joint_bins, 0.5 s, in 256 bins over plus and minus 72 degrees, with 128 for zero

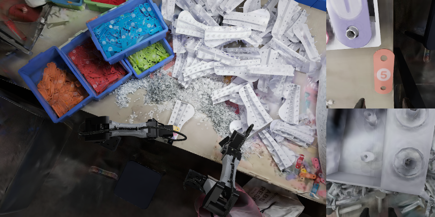R joints -4 77 33 -28 7 21, 251 -348 24, 30 -15 -94, -44 -90 0, 20. L joints -64 98 62 -55 -1 27, 128 53 46, 0 2 -100, -100 1 0, 39. Camera 51 -40 1408, 16 7 -98, 41 -91 0

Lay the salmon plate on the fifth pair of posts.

127 131 126 133 127 127 54 128 128 128 128 128 128 106
